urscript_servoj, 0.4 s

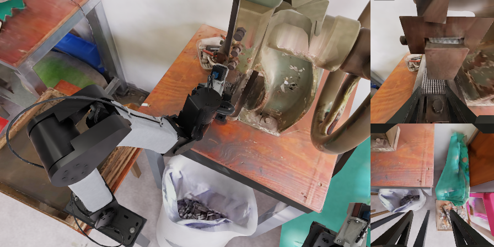R joints -37 38 25 -43 -23 -30, 190 -283 90, 64 0 -77, 0 -100 0, 70. L joints -27 95 36 41 -26 -9, 420 87 130, 96 1 -28, 1 -100 1, 45. Camera -19 -27 726, 43 22 -87, 45 -89 0
servoj([-0.6501, 0.6626, 0.4322, -0.7583, -0.3936, -0.5252]) # right
rq_move(60) # right
servoj([-0.4780, 1.6555, 0.6293, 0.7104, -0.4598, -0.1597]) # left
rq_move(130) # left

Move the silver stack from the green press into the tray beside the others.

servoj([-0.4814, 1.6339, 0.6461, 0.7050, -0.4672, -0.1652]) # left
rq_move(161) # left
